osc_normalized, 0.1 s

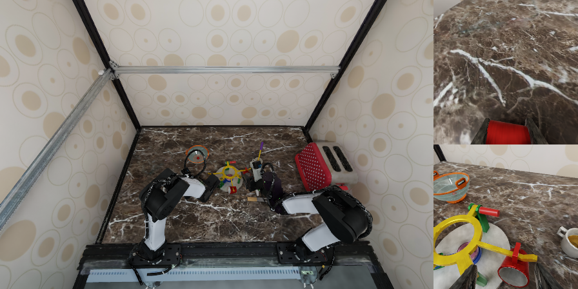R 338 -109 90, 81 43 -39, 44 -90 -7, 60. L 318 220 20, 59 61 -53, 64 -75 -15, 34. Camera -120 66 885, 63 -2 -77, -2 -100 1

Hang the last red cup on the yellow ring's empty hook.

[-0.063, -0.034, -0.014, -0.021, 0.039, 0.000, -0.29, 0.000, 0.000, 0.000, 0.000, 0.000, 0.000, 0.42]
